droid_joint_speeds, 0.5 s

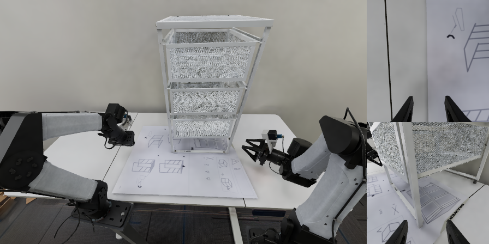R joints -16 110 25 67 -75 -16, 335 -233 99, 49 87 -8, 87 -50 -5, 51. L joints 4 76 40 -32 0 -1, 282 332 67, 39 3 -92, 9 -100 0, 43. Camera -117 -25 582, 75 14 -64, 17 -99 -2

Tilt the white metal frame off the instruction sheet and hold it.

[0.04, 0.14, 0.03, 0.20, -0.04, 0.05, 0.47, 0.00, 0.00, 0.00, 0.00, 0.00, 0.00, 0.56]
